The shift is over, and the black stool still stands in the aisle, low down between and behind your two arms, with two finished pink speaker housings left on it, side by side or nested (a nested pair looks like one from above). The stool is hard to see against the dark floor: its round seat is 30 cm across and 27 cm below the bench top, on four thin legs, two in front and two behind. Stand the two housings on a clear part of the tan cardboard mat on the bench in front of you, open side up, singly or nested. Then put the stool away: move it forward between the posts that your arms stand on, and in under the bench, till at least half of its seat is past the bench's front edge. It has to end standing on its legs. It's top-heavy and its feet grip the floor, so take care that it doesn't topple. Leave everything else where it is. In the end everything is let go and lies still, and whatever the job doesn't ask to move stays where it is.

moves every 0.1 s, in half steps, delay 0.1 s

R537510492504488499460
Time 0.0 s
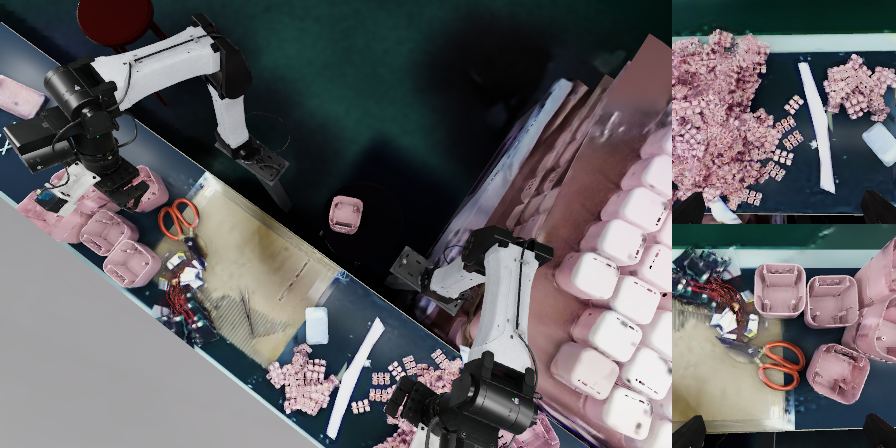C581 R387673296471588463420499559095 L531672190473587458419503558094

R572522485508474498460
R619536475511458496464
R644540476513452495484
R655544478515450495492
R654548483517452494500
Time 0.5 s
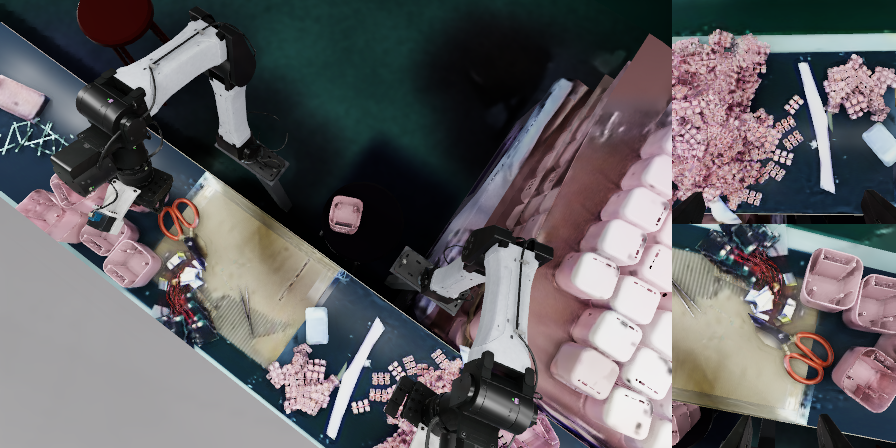C581 R406679290483591462407497536040 L531672190473587458419503558094

R650552483519456494500
R646552484520456496500
R644556495520456498500
R642562504520456498500
R637570521519454502500
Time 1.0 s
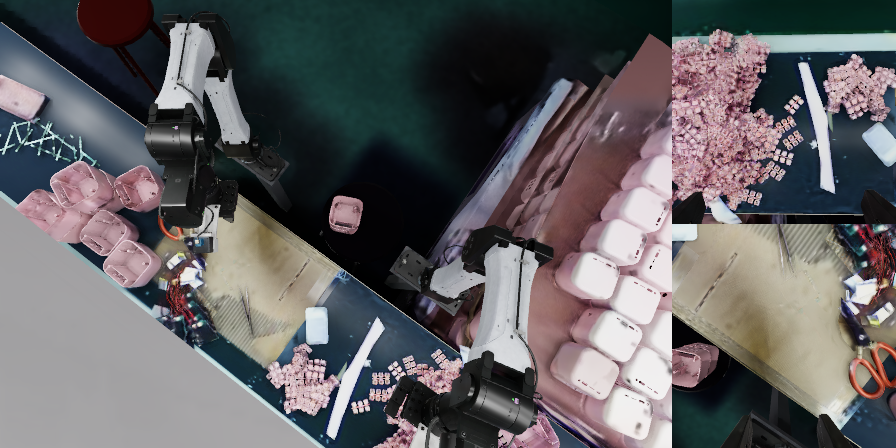C581 R440689286501595469400499493040 L531672190473587458419503558094

R634572534517454503500
R627576551513452505500
R621578561514454507500
R618578568512452508500
R616578566512454508500
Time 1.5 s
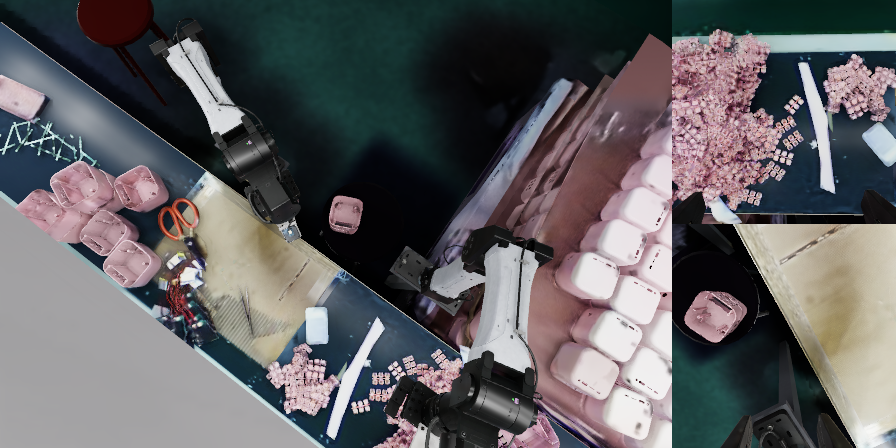C581 R469704297507598484411499454040 L531672190473587458419503558094

R616584568510452508500
R614588568510452508500
R606600568508450509500
R598610568506448507500
R580624563502446508500
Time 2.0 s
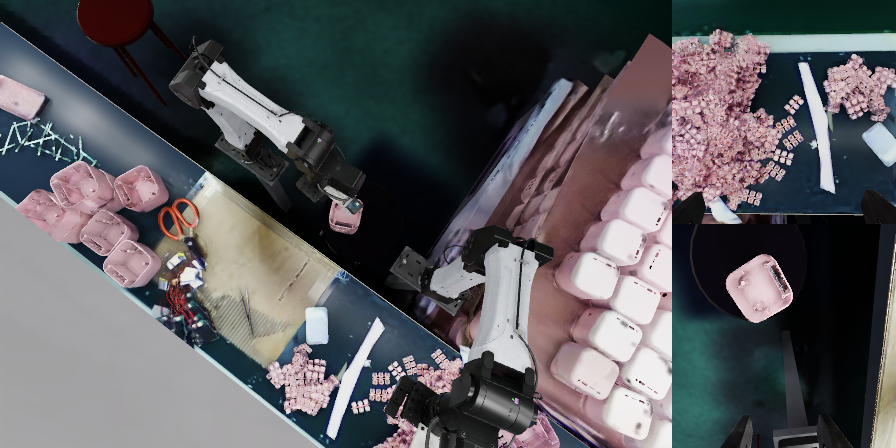C581 R492722312503600494436497423040 L531672190473587458419503558094

R572634561500442508500
R558642551497444507500
R550646543495446505500
R539636531492458502500
R535626521494466499500
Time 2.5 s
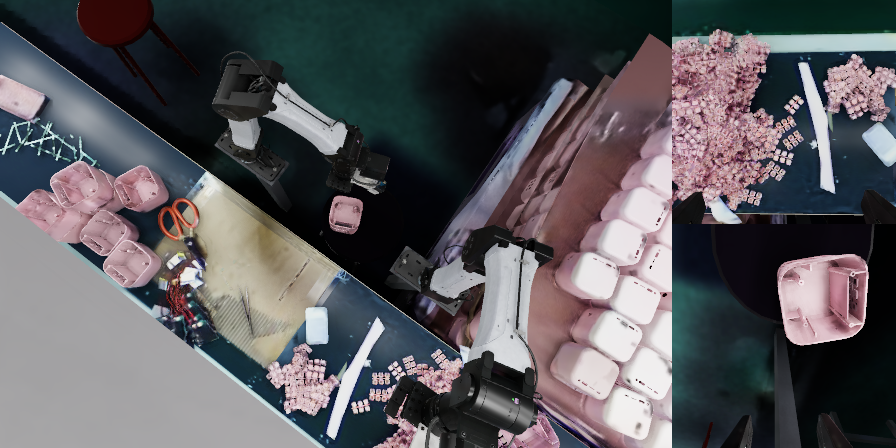C581 R502751324496600496467495406040 L531672190473587458419503558094

R529602510493478495500
R521586504495488495500
R512552500495492497500
R506528499498494498500
R498510500
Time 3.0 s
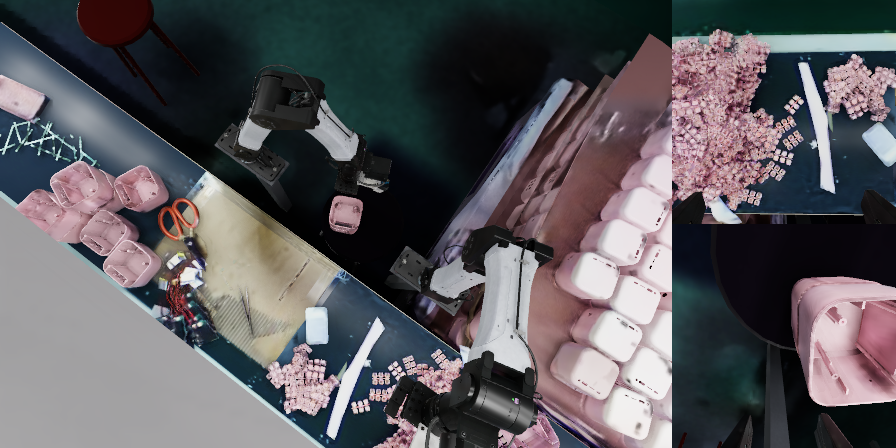C581 R507768326498600494476493403040 L531672190473587458419503558094

R493506504
R487506505499496506500
R485506505499498506500
R485506505499498506500
R486506503
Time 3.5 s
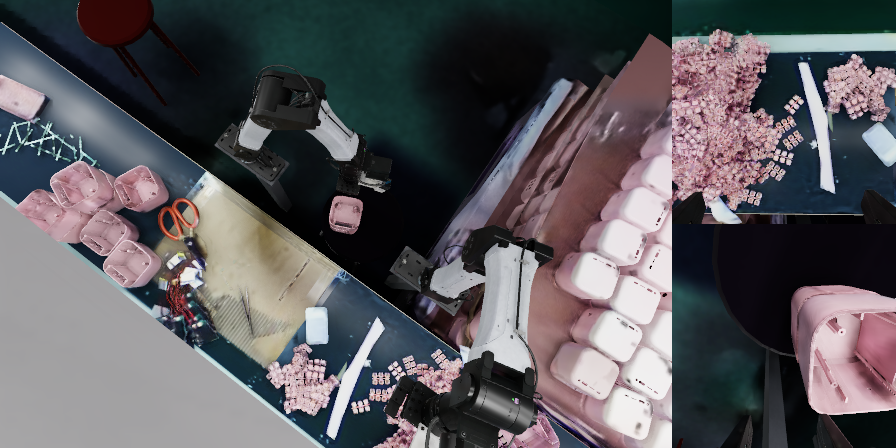C581 R508769326500600493477493403040 L531672190473587458419503558094

R490504502
R492504502
R494502501
R496502501
hold
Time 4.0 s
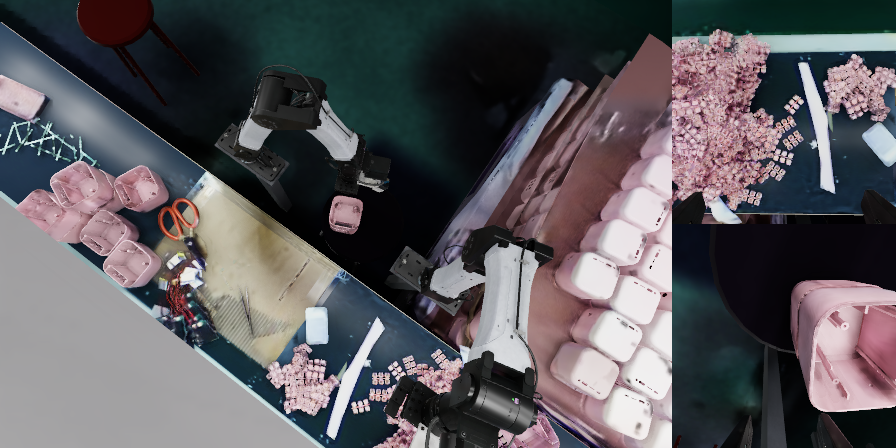C581 R507769327498600492478492403040 L531672190473587458419503558094

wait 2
R507510476
R517522452
R521530451
R528530457
R528532476498498492500
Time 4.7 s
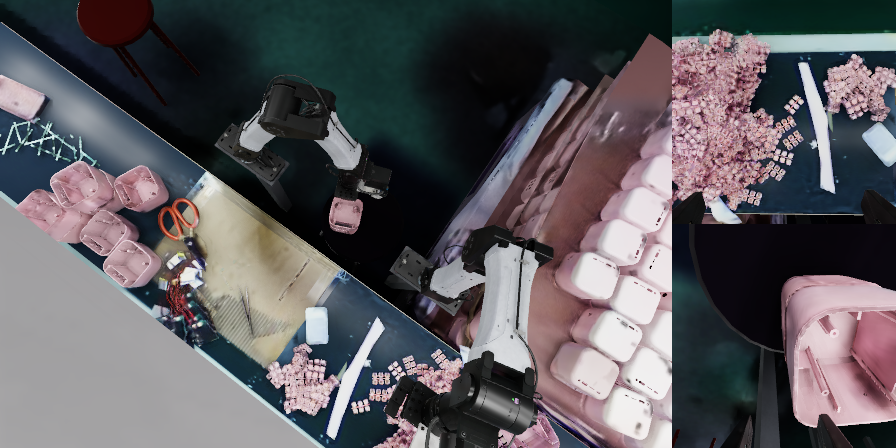C581 R505774322494600493478492403040 L531672190473587458419503558094

R528536486498498490500
R526544488498500490500
R526548488498500490500
R524534489498502490500
R526516488498502490500
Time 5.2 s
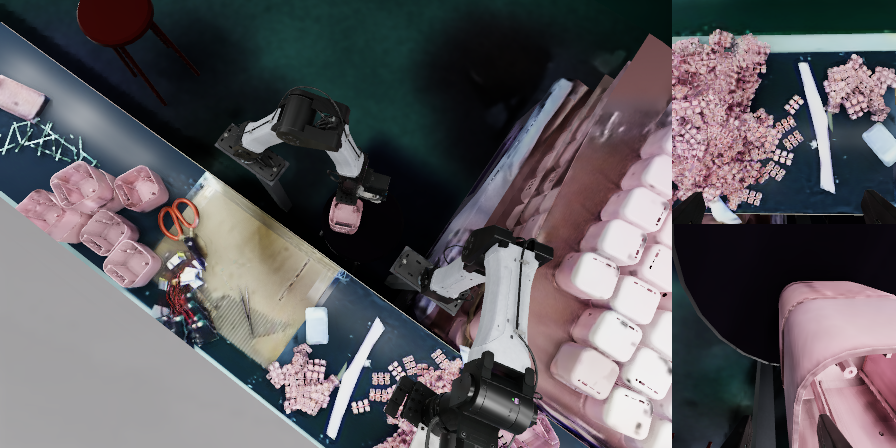C581 R505783321493600494479492402040 L531672190473587458419503558094

R528498488498502488500
R526494488498502490500
R522494489498502490500
R520494490498502492500
R521494492498502492500
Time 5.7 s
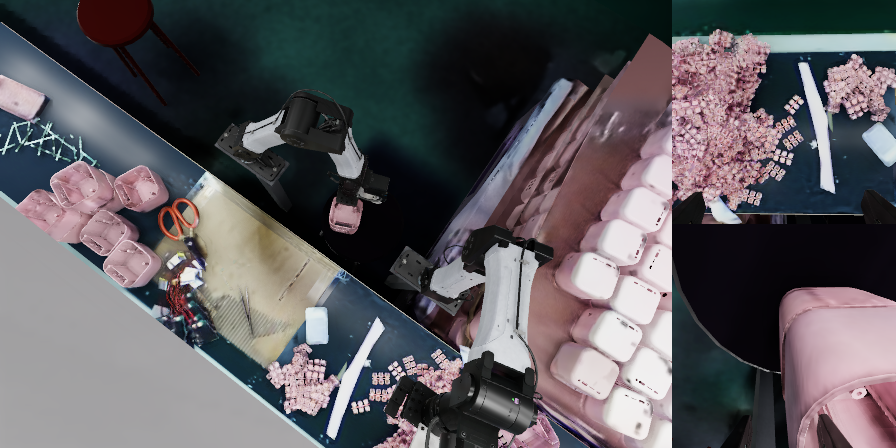C581 R507785321495600493479492403040 L531672190473587458419503558094

R515494493
R509496494
R504496497
R502498500
R502498500
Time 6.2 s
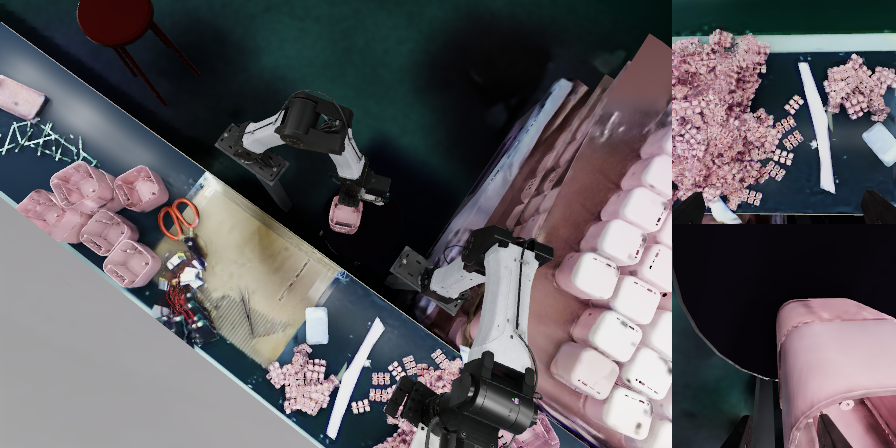C581 R509785320498600492478492403040 L531672190473587458419503558094

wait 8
R502498500500500500460
R502498500500500500460
R502498500500500500483
hold
hold
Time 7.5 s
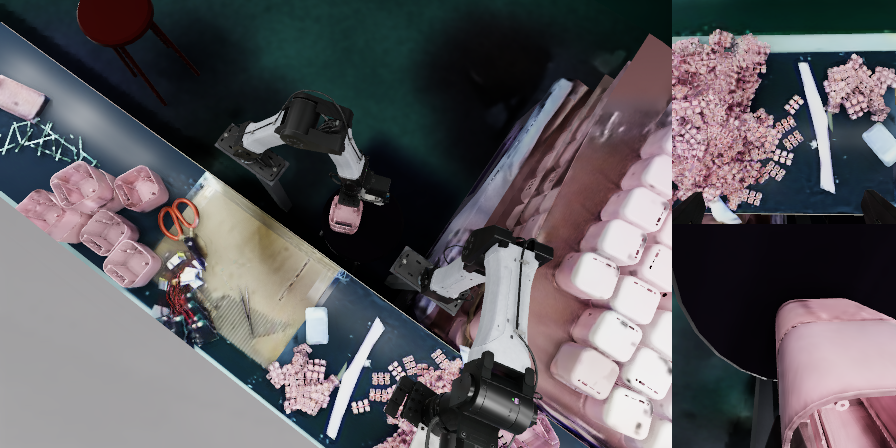C581 R509785320498600492478492403003 L531672190473587458419503558094

hold
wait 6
R500460500
R500422500
R498374500
R492348500
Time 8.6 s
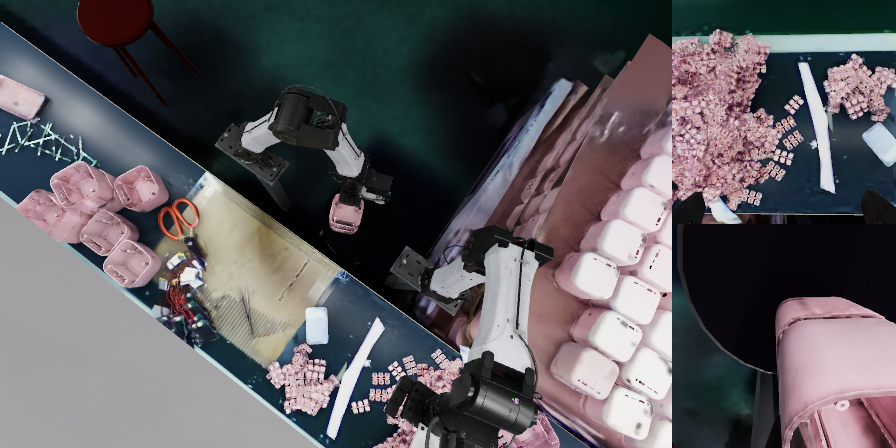C581 R510777320499600492478492403003 L531672190473587458419503558094

R469342500503500505498
R447346501504500511498
R425352501505498515498
R414356501506496517498
R409360492506496517498
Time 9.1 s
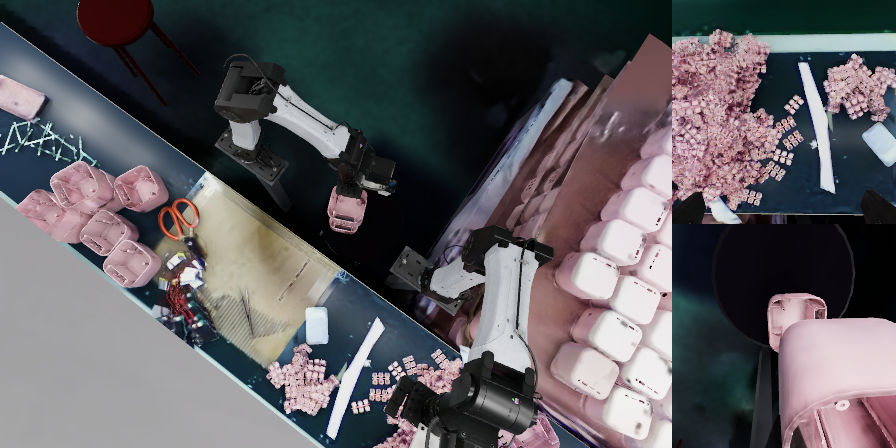C581 R508743317505599491476492403003 L531672190473587458419503558094

R405364483506496517498
R389406449505496515498
R374446424505494515498
R366484403506492517498
R373502398507486513498
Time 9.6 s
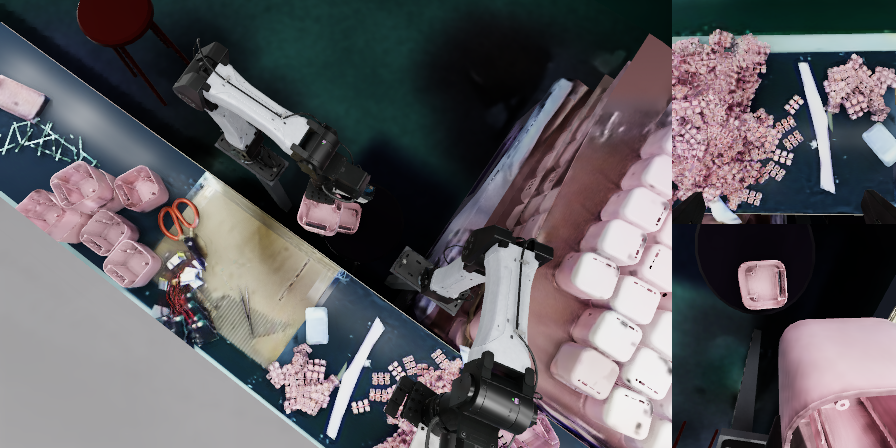C581 R489719305503599490471491405003 L531672190473587458419503558094

R385510397506480509498
R393512395503478505498
R421522414503476504498
R450534427502476502498
R476546444502478500498
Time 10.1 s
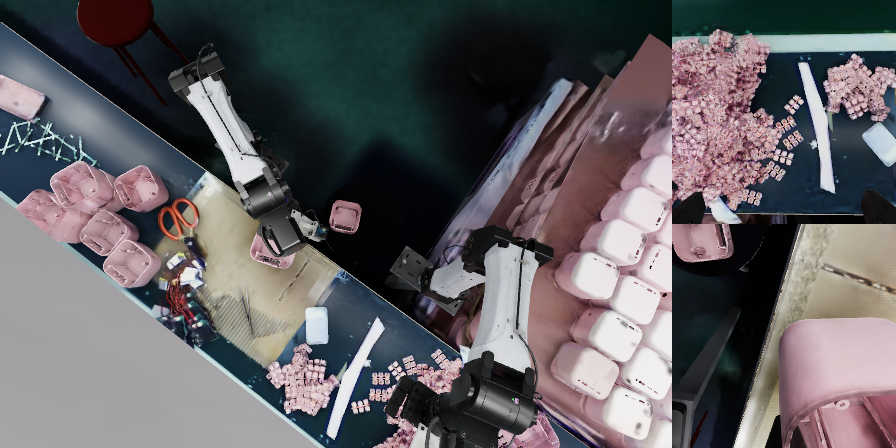C581 R463719285496600493470492405003 L531672190473587458419503558094

R490552451500482498498
R497554464499488496498
R499558478502490498498
R503558487504492497498
R508558490502494498498
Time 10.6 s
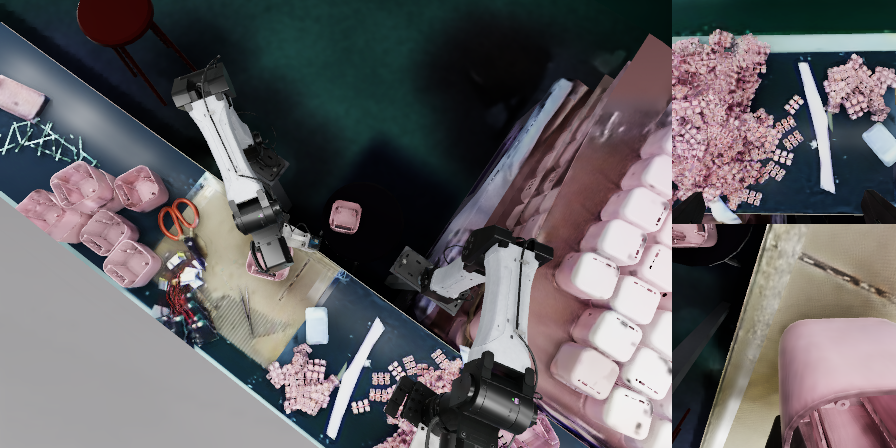C581 R459726279497600492477491403003 L531672190473587458419503558094

R509546492
R509534494
R509524494
R507522494
R506522499
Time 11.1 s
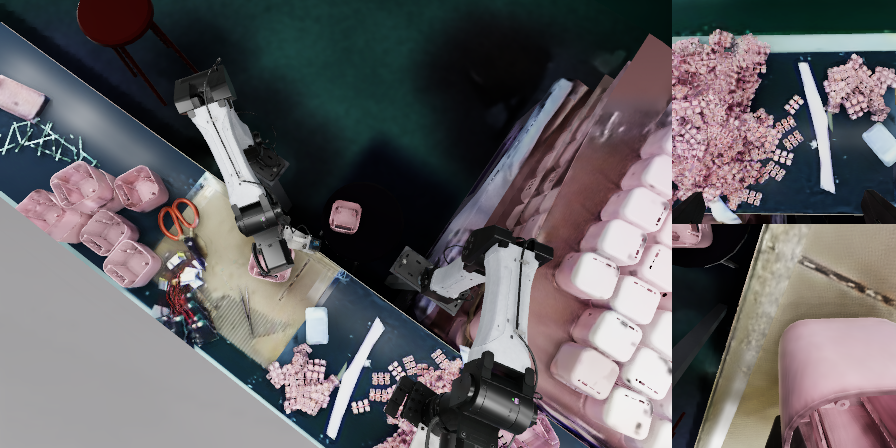C581 R460730278497600491477490403003 L531672190473587458419503558094

R506522501506498499498
R504520501
R502512502
R502504502
hold
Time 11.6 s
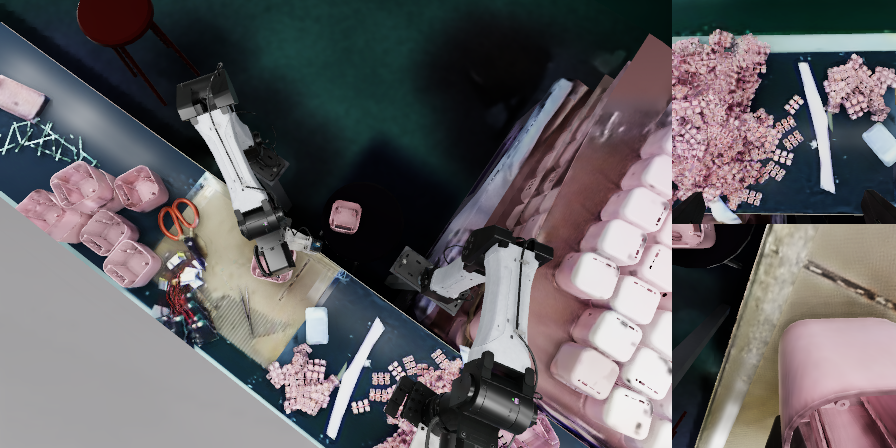C581 R460733278498600493478493403003 L531672190473587458419503558094

hold
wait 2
R500500500500500500538
R500500500500500502538
R498500500500500502525
hold
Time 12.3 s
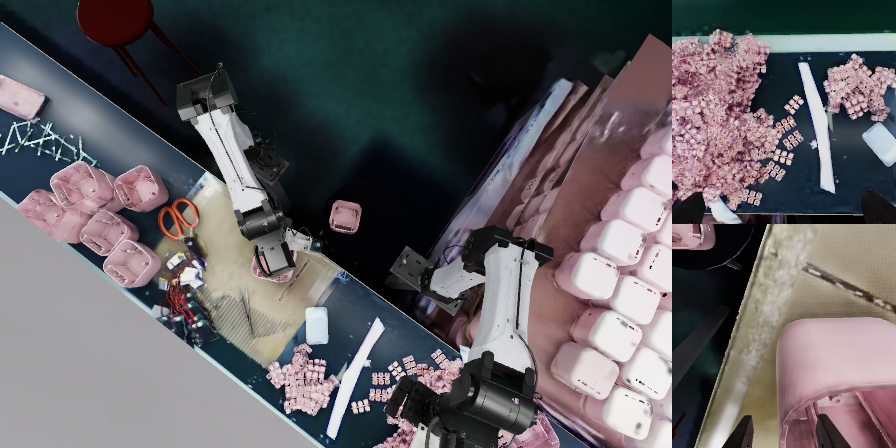C581 R460733278498600493478492403040 L531672190473587458419503558094

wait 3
R500470500
R500438502
R530420525
R558418553
R588446592
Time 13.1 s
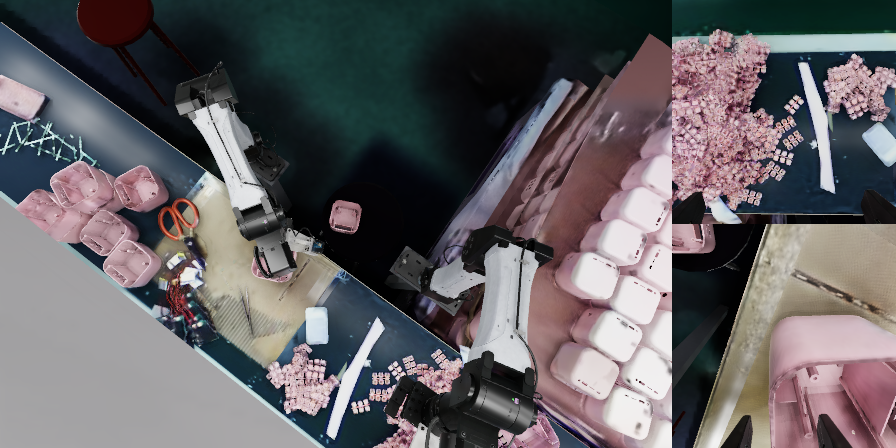C581 R463726277498600491480491402040 L531672190473587458419503558094

R600470608504506501500
R602486610502512502500
R604494607500516500500
R602506599500518500500
R601520594500520500500
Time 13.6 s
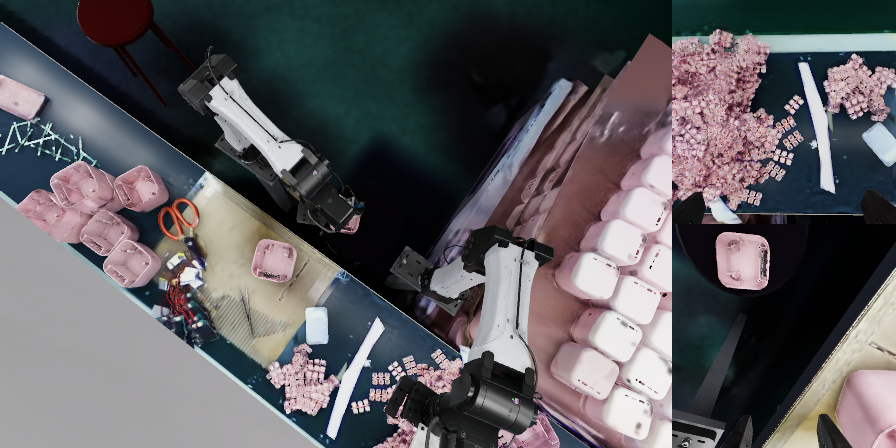C581 R487721299499600493487493401040 L531672190473587458419503558094

R580566571498520500500
R562604553498520498500
R540634535497518496500
R535648523495516495500
R543650520494510491500
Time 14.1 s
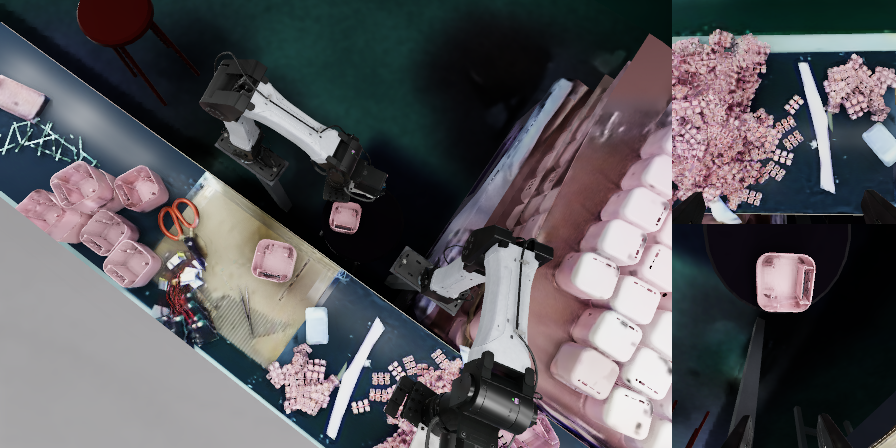C581 R498739314493600496483495402040 L531672190473587458419503558094

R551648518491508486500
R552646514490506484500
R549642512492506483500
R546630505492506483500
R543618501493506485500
